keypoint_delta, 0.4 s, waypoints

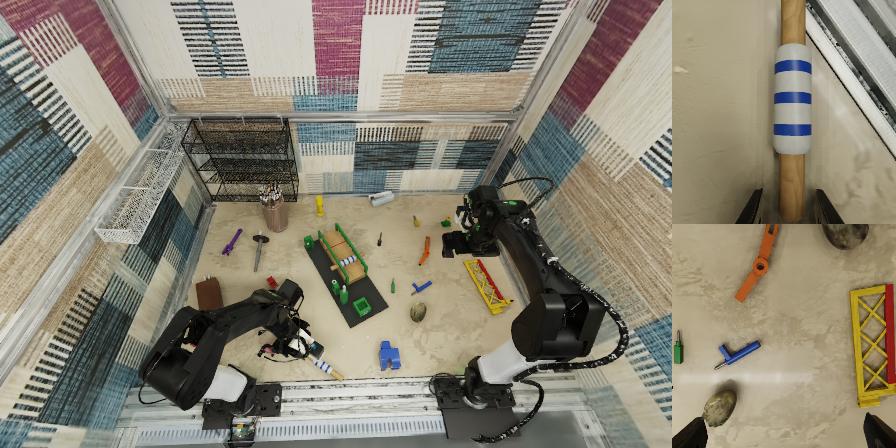R 362 700 449, 0 98 20, 100 0 3, 94. L -94 871 225, 42 87 -27, -54 0 -84, 32. Camera 889, 0 78 63, 100 0 0

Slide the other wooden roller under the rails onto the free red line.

R500500499499501501499501500 L501502497501501498505500506
